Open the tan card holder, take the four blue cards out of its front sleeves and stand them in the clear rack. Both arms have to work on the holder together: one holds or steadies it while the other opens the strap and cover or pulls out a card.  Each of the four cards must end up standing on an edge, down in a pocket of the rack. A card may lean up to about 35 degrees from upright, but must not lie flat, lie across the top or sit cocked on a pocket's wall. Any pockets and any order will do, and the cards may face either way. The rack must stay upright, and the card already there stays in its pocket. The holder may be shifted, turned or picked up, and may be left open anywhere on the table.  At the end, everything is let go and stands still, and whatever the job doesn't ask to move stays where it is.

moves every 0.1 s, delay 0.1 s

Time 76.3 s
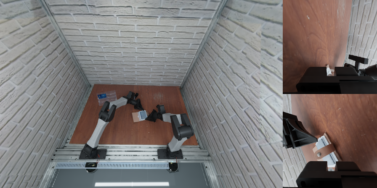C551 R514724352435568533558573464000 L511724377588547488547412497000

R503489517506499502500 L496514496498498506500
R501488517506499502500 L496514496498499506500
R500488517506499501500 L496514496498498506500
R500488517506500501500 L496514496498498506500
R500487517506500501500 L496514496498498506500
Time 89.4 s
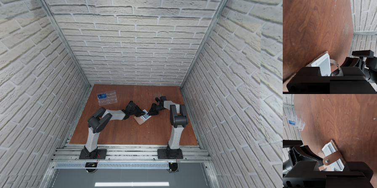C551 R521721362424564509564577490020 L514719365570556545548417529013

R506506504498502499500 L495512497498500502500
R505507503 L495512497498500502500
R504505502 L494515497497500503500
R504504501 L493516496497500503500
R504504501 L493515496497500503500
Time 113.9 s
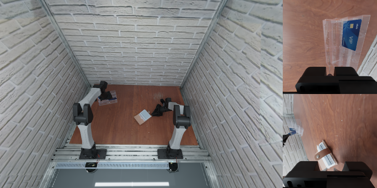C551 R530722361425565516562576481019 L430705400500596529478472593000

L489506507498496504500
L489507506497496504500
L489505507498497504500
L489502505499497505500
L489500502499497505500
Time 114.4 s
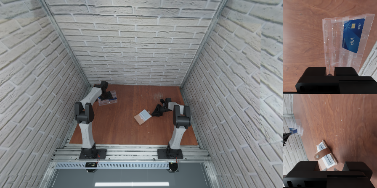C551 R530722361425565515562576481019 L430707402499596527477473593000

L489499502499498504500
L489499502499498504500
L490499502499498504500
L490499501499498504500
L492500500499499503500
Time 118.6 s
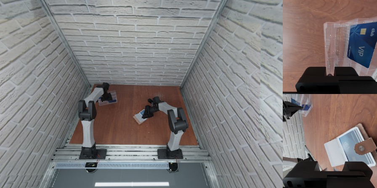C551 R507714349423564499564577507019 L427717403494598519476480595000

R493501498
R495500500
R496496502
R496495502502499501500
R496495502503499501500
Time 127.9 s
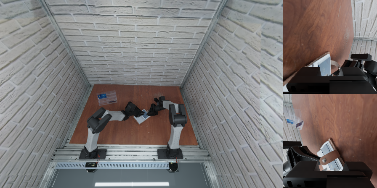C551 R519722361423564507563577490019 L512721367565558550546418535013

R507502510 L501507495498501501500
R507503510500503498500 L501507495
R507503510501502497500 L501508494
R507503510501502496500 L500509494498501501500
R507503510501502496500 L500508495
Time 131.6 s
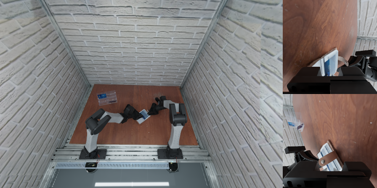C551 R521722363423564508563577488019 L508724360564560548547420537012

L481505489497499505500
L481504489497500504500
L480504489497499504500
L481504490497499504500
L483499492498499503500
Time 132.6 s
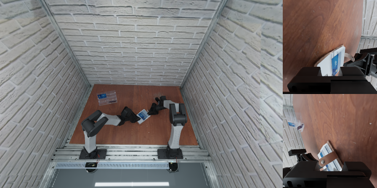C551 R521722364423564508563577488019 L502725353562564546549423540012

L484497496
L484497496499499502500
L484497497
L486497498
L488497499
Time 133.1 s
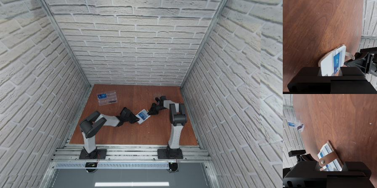C551 R521722364423564508563577488019 L501725352562564546549423541012

L489497500
L489497500
L489497500
L489497500
L491498501
L495499502
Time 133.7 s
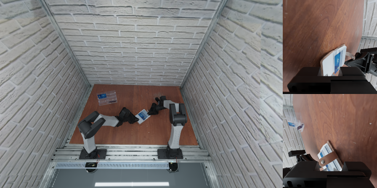C551 R521722364423564508563577488019 L498724351561565545550424542012

L498499502
L499498502
L500498502
L500499502
L500499502
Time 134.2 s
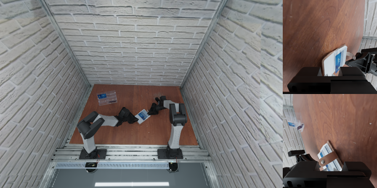C551 R521722364423564508563577488019 L498724351561566544551425542012

L501499502
L501498502
L501499502
L501499502
L501499502
L502491504503499499500
L504483506504499497500
L511480513505499496500
L518478520506500495500
L526478527507500494500
L531478532508500493500
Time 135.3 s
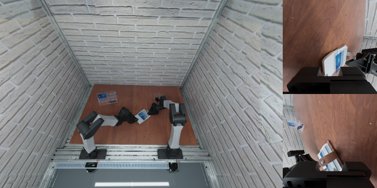C551 R521722364423564508563577488019 L498723352560567544552425542013

L529482530508500493500
L526487524506500494500
L524490521506500494500
L524490521506500494500
L522490518505500494500
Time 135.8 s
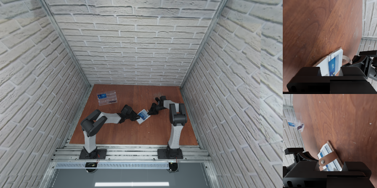C551 R521722364423564508563577488019 L503724358560566545551425541013

L521490516505501494500
L519488514505501494500
L518489513505501494500
L518491512505501494500
L518494512504500495500
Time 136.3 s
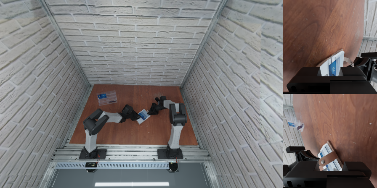C551 R521722364423564508563577488019 L504726359560566545552425541013

L517494511504501495500
L516493511504501495500
L515493509504501495500
L515492509504501495500
L515492509504500495500
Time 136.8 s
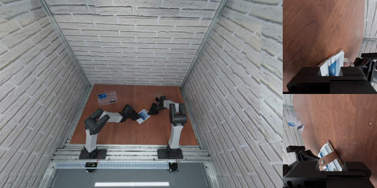C551 R521722364423564508563577488019 L504726359560566545552425541013

L515492509504500495500
L514491508504500495500
L511491508504500495500
L511491508504500495500
L509492508504500495500
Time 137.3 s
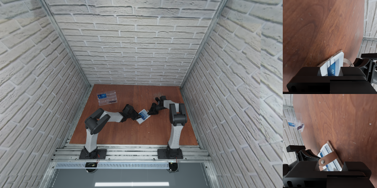C551 R521722364423564509563577488019 L506726361560565545551424541013

L508492506503500496500
R499501497 L506492505503500497500
R499501496 L505493503502500497500
R499501496 L504493502
R499501496 L504493502
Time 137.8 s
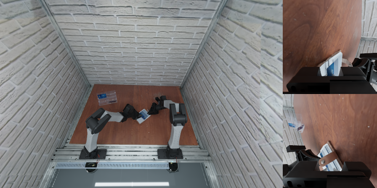C551 R521722365424564510563577489019 L507726362562563547550423539013

R499501496 L503493501
R499501496 L503494501
R499501496 L503494501
R499501496 L503494501
R499501496 L502494501
R499501495 L502495500
R499501495 L502496500
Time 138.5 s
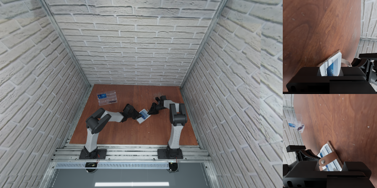C551 R521722365424564510563577489019 L507726363562563547549422539013

R499501495 L502496500
R499501495 L502496500
R499501495 L501496500
R499501495 L501496500
R499501495 L501496500
R499501495 L501497500
R499501495 L501497500
R499501495 L501497500
R499501495 L501497500
R499501495 L501497500
R499501495 L501497500
R499501495 L501497500
R499501495 L501497500
R499501495 L501498500
R499501495 L501498500
R499501495 L500498500
R498501495 L500498500
R499501495 L500498500
R499501495 L501499500500500500495
R498501495 L501500500500500500495
R498501495 L501500500500500500495
R498502494 L500501499500500500495
R498502494 L500501499500500501495
R498502494 L500502498500500501495
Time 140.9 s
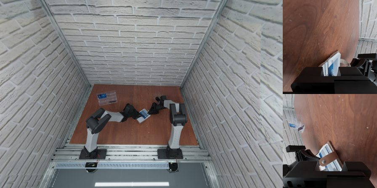C551 R521722365423563510562577489019 L507725363562562548548421539007

R498502494 L500502498499500501506
R498502494 L500502498
R498502494 L497501495
R498502494 L494499493
R498502494 L491497490
R497502494 L487497487
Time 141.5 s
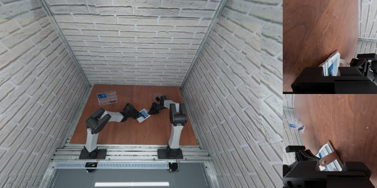C551 R522722365423563511562578488019 L508723364562561549547421538005

R497503493 L482498482
R498504493499498498500 L479500480497500502506
R498505493499498498500 L477499479497500502500
R499505493499498497500 L476499479497500502500
R500505493499498497500 L474497479498499501506
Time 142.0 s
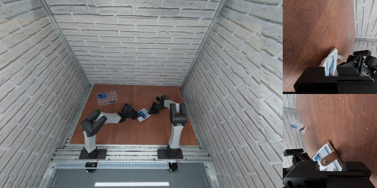C551 R522721366423562511561578489019 L504717359563559551546419537001

R500505492498498498500 L473496479498499501500
R498502489496498500500 L476506483497499502506
R497500488496498501500 L481516488495499504500
R497500488496498501500 L484526491493499505500
R497500488496498501500 L483530491492499506500
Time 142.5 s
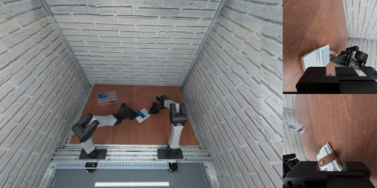C551 R522722367424564513563577490018 L501709356566553554542415532000

R497501488496498501500 L483530491492499506500
R497501488496498501500 L483530491492499506500
R497501488496498501500 L486527491493500506500
R497501488496498500500 L491520494494500504500
R497501488496498500500 L493515497496500503500
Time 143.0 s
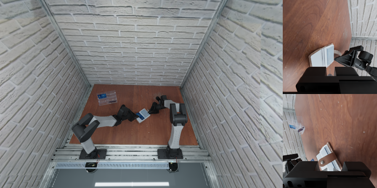C551 R522722367424564513563577490018 L499713354565556552544417535000

R497501488496498501500 L494513498496500503500
R497501488496498501500 L495513498496500503500
R497501488496498500500 L497510498497500503500
R497501488496498500500 L498505498
R497501488496498501500 L500501500
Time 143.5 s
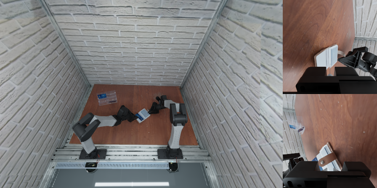C551 R522722367424564513563577490018 L498716353563560549547420538000

R497501488496498501500
R497501488496498500500 L501498501
R497501488496498500500 L501498501
R497501488496498500500 L501498501
R497501488496498500500 L501498501
R497501488496498501500 L501498501
R497501488496498500500 L501498501
R497501489496498500500 L501498501
R497501488496498500500 L501498501
R498499493497498501500 L489490505498495500500
R498498497498499501500 L477481509495490501500
R499498498 L476480509495490500500
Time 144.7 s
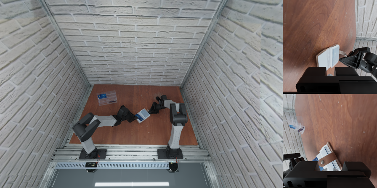C551 R522722367424564513563577490018 L495717353561563549548422541000

R500495499499499501500 L471470512494487499500
R501492499500499501500 L469468513493486499500
R500491498 L473474510492487500500
R502486497502500501500 L470472513492486499500
R504480496503501501500 L469471513492485499500
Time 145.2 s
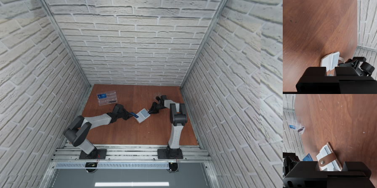C551 R522722367424564513563577490018 L484710357553568551542427554000

R505479496503501501500 L473474511493487499500
R512481493502503501500 L470473513493486499500
R517482487498505504500 L467473513492485499500
R510479481496504507500 L471476512494487499500
R504478478494503509500 L468477513494486499500
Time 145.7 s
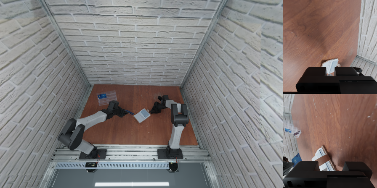C551 R530725370431570520569571489019 L472704362543574552533434567000

R498476479495501510500 L466479512493486500500
R495475481495500511500 L471481511494488500500
R492475482495500511500 L467481512495488499500
R490476483495499511500 L465482511495488499500
R488477482495499511500 L467483511496489499500
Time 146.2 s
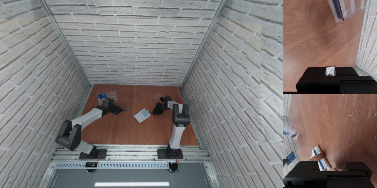C551 R533726369432570521569571486019 L459703366534580550524442578000

R486479483494498511500 L465481512496490498500
R484482483493497511500 L465481511497492498500
R482483483493497511500 L462483511496492498500
R484483483493497511500 L460486511496492499500
R485483483493498511500 L461489510495493499500
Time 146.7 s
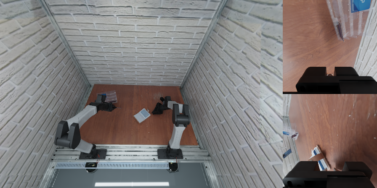C551 R533726369432570521569571486019 L442699371526583550511447584000

R485483484493498511500 L461492510494494499500
R485483484493498511500 L473496506495497499500
R485483483492498511500 L472496506495496500500
R485483483492498511500 L471496507495496500500
R485483483492498511500 L464494512495494499500
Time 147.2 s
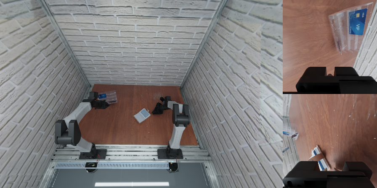C551 R533726369432570521569571486019 L428699374521586546503453588000

R486484484493498511500 L471494510497495499500
R488485486494498510500 L472494509496495500500
R491487490496499508500 L472494510494495500500
R494490494497499505500 L471494513494494500500
R497493497499500503500 L466495516494491500500
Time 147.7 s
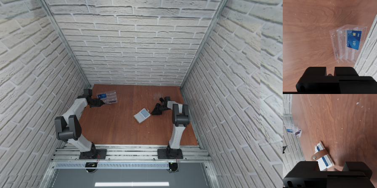C551 R530723365426566515564575483019 L415698380517589542494458591000

R498495499 L465496515492489500500
R500496502 L473497518491489501500
R501497502 L478498519491488501500
R501498502 L485506518492488501500
R501498502 L488512515492489502500
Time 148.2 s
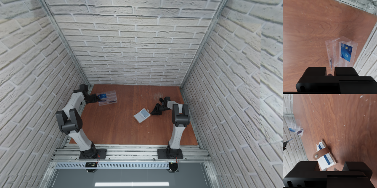C551 R529722364425565515562576482019 L406697388514592537485465592000

L490515511493491502500
L492514510495492502500
R501502501 L494509510497493502500
R501502501 L494506511499494502500
R501502501 L494505512500494503500
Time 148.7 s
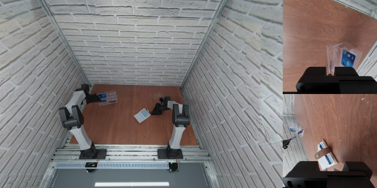C551 R529722365425564515562576483019 L404703391512594531478472594000

R501502501 L495505512500495503500
R501502501 L495505513500495503500
R501502501 L496505514501496503500
R501502500 L497503513501496503500
R501502500 L497500512502497503500
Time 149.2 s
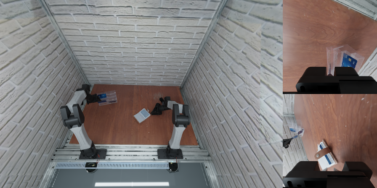C551 R529722365425564515562576482019 L403706392510595528475475594000

R501502501 L498497512503497503500
R501501502 L498496511503498503500
R501501502 L498496511503498503500
L499496511503498503500
L499496510503498502500
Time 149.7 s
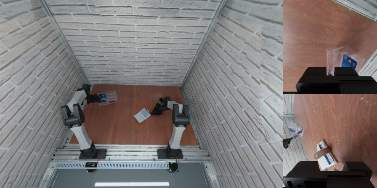C551 R529722365425565515562576483019 L402706393509595529474475593000

L500499507
L499500505
L498500504
L499500502
hold
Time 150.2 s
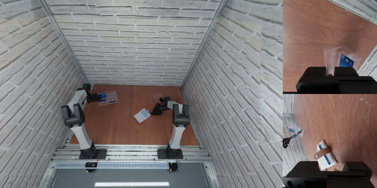C551 R529722365425565515563576483019 L402706395507595530473473592000

hold
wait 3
R495500501501498500500 L500504499499501500500
R491500502501497500500 L500509499497501499500
R486500503501495500500 L500514499496500499500
R484500504502495500500 L500519499495500499500
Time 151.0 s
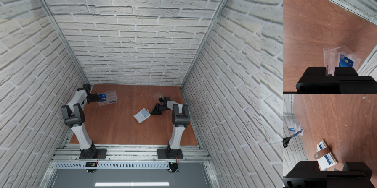C551 R527722364425565514563576484019 L402707395507595530473473593000

R484500505502495500500 L500520498495501499500
R485502505501495500500 L500518499495501499500
R489503506501496500500 L500515500496501499500
R493503505 L500513501497501499500
R494498503501498500500 L500511499497501499500
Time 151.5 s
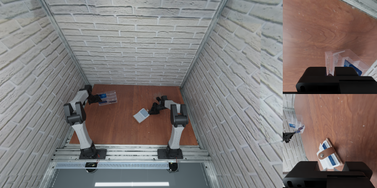C551 R523721365425565512564576490019 L402714395509597524473479594000

R494492502502498501500 L500510499
R489484499505496501500 L500507499
R486475497508495501500 L500504499
R481469492509494501500 L500502499
R478469487509493501500 L500502499
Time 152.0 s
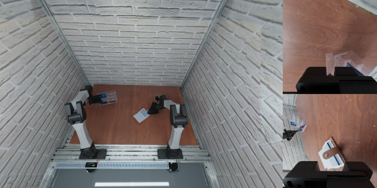C551 R519716364424564513564577497019 L402716395509597523473480594000

R476480480505491501500 L500502499
R475491475501491500500 L500502499
R483499480499493500500
R486504481497494500500
R488504484497495500500
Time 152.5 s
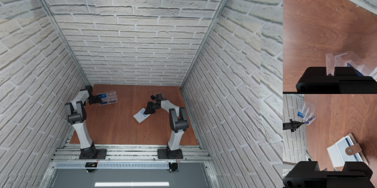C551 R510711358422562508563577508019 L402717395509597522473481594000

R488505484497495500500
R489506485497495500500
R491507487496496500500
R493508489496497499500
R493510489496497499500
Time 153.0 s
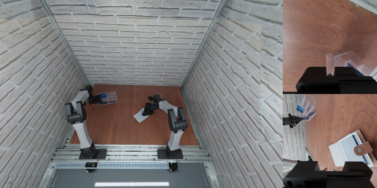C551 R507711355422563504563577511019 L402717395509597522474481595000

R493511489495497499500
R494513489495497499500
R495515490494497499500
R497515491494498499500
R498514492494499499500
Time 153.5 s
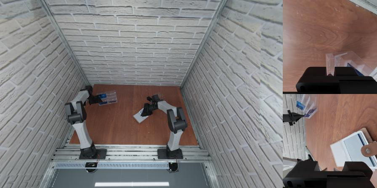C551 R505712353422563501562577512019 L402717395509597522474481595000

R499512493495499499500
R499511494495499499500
R499511494495499499500
R499511494495499499500
R499509494496499499500
R500506495497499500500
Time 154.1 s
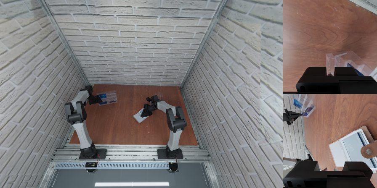C551 R504714352423563499563577510019 L402717395509597522474481595000

R500502497
R501501497
R501501497
R500500498
R500500498
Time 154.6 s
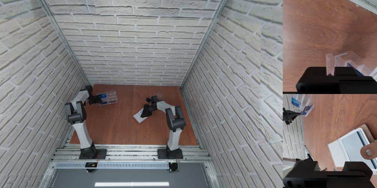C551 R504715352423564497563577510019 L402717395509597522474481595000

R500500498
hold
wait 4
R509495505501504500500 L500500500499499500514
R517490510503507500500 L500500500499499500514
R527490516503510500500 L500500500499499500511
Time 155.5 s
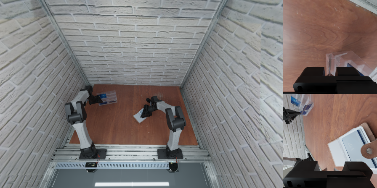C551 R505715351423563497563577508019 L402717395509597522474481595017

R534489524504513500500
R537489528504514500500 L499492498501499500500
R538491527504514500500 L499484495502499500500
R537494523503513500500 L499477493504499501500
R537498521501513500500 L499470491505499501500
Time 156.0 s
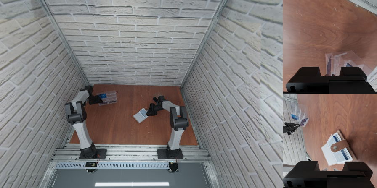C551 R519716360424564510564577495019 L402717396509597523474480594014

R529501516500510500500 L513467485508503501500
R523504512499508500500 L527468479511507500500
R517508509498506500500 L537473476512511499500
R512505507499504500500 L532480487511510499500
R507505506499503500500 L537480492513512499500
